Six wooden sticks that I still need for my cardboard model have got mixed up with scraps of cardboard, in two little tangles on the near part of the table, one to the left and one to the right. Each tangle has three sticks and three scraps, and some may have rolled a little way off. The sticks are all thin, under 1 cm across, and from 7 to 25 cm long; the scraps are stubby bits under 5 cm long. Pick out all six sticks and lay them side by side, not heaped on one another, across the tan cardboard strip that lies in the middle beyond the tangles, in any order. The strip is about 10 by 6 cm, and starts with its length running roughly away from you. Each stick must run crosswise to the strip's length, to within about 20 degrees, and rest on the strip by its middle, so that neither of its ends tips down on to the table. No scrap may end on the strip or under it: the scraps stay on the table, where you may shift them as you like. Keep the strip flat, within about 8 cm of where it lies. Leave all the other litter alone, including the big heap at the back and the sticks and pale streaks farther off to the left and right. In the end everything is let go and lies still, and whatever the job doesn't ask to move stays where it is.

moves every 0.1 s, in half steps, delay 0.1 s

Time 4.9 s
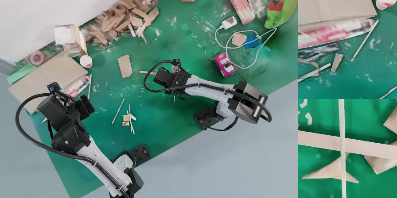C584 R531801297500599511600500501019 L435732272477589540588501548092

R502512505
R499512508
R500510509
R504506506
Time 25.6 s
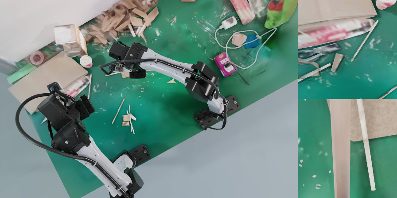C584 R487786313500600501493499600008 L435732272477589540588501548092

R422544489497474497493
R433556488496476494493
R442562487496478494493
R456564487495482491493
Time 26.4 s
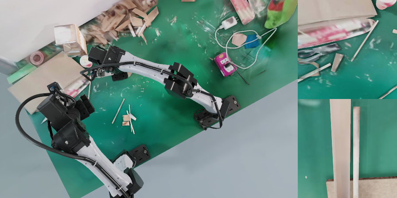C584 R470793312498600501478498597008 L435732272477589540588501548092

R502558490495496491493
R505564489495496491493
R508566488495496491493
R513570486495496487493
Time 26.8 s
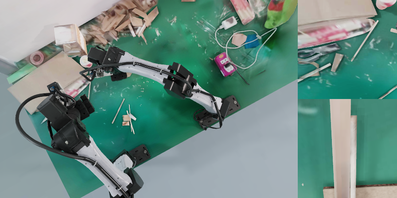C584 R469795313496600502478497597008 L435732272477589540588501548092

R513566486495496487493
R513562486494496489493
R515562487495496487493
R515558485493496486493
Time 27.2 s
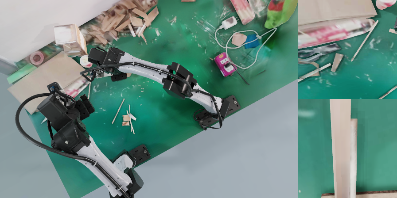C584 R469796313496600502478497597008 L435732272477589540588501548092

R515554487494496489493
R513554486494496489493
R513552486494496489493
R513544486494496489493
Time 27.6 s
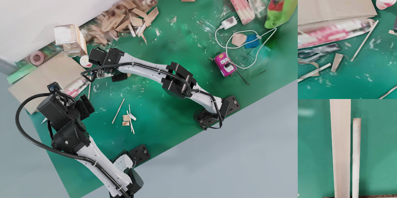C584 R470799312499600501477499597008 L435732272477589540588501548092

R507528490496498494493
R502512495
hold
hold
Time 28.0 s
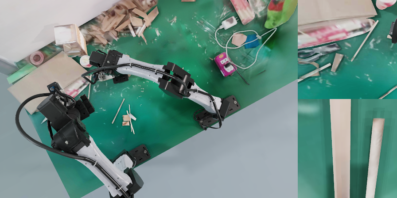C584 R471803311502600500476501597008 L435732272477589540588501548092

hold
hold
hold
R500498500500500500514
R500498500500500500506
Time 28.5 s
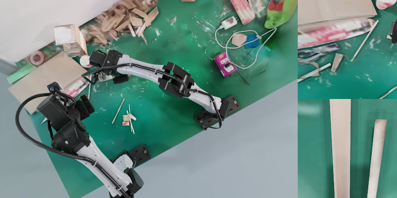C584 R471803311502600499476501597010 L435732272477589540588501548092

hold
hold
hold
hold
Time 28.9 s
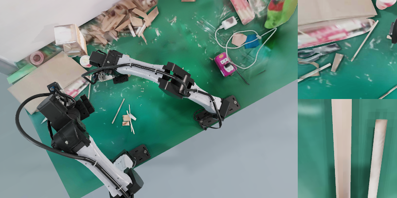C584 R471803311502600499476501597013 L435732272477589540588501548092

hold
R497486501501500503500
R495474502502500505500
R490452502504500511500
R487430505506500516500
R508416506506512516500
R530404507507524514500
R558420508505540509510
